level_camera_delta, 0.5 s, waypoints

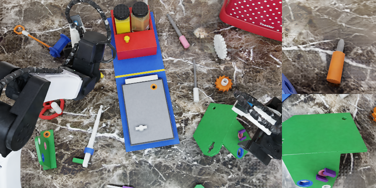R 254 731 192, -35 89 30, 56 -6 83, 91. L -185 840 487, -26 52 81, 96 5 28, 24. Camera 853, -1 93 36, 100 1 0

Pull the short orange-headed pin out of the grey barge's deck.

R490503482496493504499 L508484506505502496501
